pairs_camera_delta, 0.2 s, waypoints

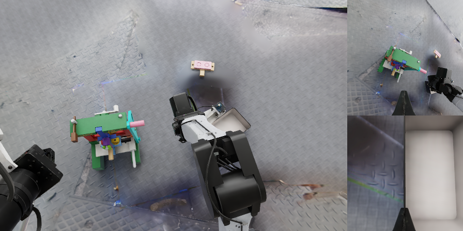R 108 49 851, 39 6 92, 60 74 -30, 2. L -238 73 452, -4 -37 93, 79 -58 -20, 0. Camera 875, 0 -36 -93

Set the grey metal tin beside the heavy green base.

R: position x=-2 y=-9 z=-10 rotation rx=+1.5 ry=-0.2 rz=+0.6 grip=-2 | L: position x=+0 y=+0 z=+0
